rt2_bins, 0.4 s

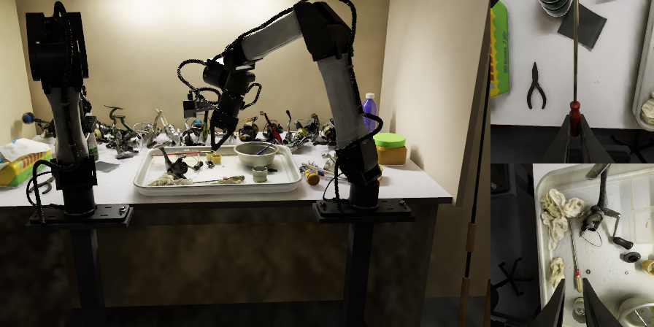R 222 20 103, -17 36 -92, 98 -1 -19, 24. L 196 363 97, 24 3 -97, 1 -100 -3, 14. Camera -938 -5 470, 94 -4 -34, -5 -100 0

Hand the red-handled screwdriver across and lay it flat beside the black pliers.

0 125 125 106 119 112 141 188 120 141 97 129 141 125 255
